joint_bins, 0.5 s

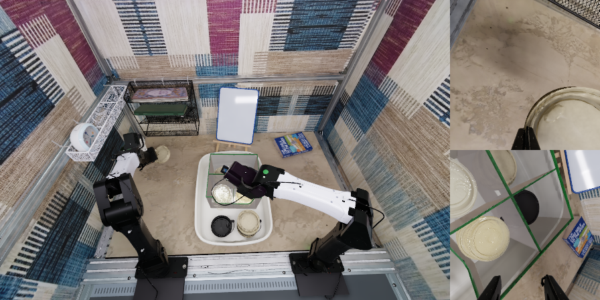R joints 60 91 84 -61 35 -8, 265 -48 219, 64 -2 -77, 67 -48 57, 36. L joints 17 104 79 -27 11 -9, 465 410 134, 61 -2 -79, 29 -93 25, 3. Camera -138 43 891, 64 0 -77, -3 -100 -2

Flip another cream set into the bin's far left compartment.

103 129 151 126 91 125 99 110 97 90 171 140 102 0
